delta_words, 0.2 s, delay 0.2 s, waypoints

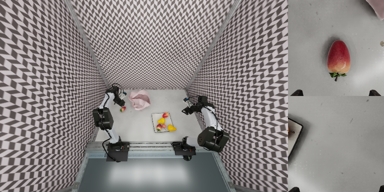R 420 724 411, -24 87 43, 84 -4 55, 80. L -259 756 503, 7 97 22, 83 7 -56, 69. Camera 900, 0 78 63, 100 0 0

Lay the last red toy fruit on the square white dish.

R left 9 down 6 near 9 tipnear 2 ccw 2 tipleft 3 close 1 L left 7 down 32 near 11 tipnear 6 tipright 2 open 1
